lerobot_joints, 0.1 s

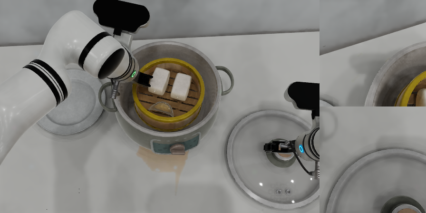R joints 74 71 -24 100 37 -28 -49, 325 -276 62, 27 -6 -96, -22 -98 0, 62. L joints -75 -104 132 45 -62 -55 -25, 511 42 127, 37 -17 -91, -40 -92 1, 10. Camera 112 37 796, 44 -5 -90, -12 -99 0
{"right_j1.pos": 74.3, "right_j2.pos": 71.2, "right_j3.pos": -23.9, "right_j4.pos": 100.3, "right_j5.pos": 37.1, "right_j6.pos": -28.1, "right_j7.pos": -49.2, "right_grip.pos": 100, "left_j1.pos": -75.0, "left_j2.pos": -103.8, "left_j3.pos": 132.2, "left_j4.pos": 44.7, "left_j5.pos": -61.7, "left_j6.pos": -55.0, "left_j7.pos": -25.0, "left_grip.pos": 17}

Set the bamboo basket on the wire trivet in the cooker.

{"right_j1.pos": 74.3, "right_j2.pos": 71.2, "right_j3.pos": -23.9, "right_j4.pos": 100.3, "right_j5.pos": 37.1, "right_j6.pos": -28.1, "right_j7.pos": -49.2, "right_grip.pos": 100, "left_j1.pos": -74.9, "left_j2.pos": -104.8, "left_j3.pos": 132.4, "left_j4.pos": 43.4, "left_j5.pos": -61.6, "left_j6.pos": -54.0, "left_j7.pos": -24.6, "left_grip.pos": 0}
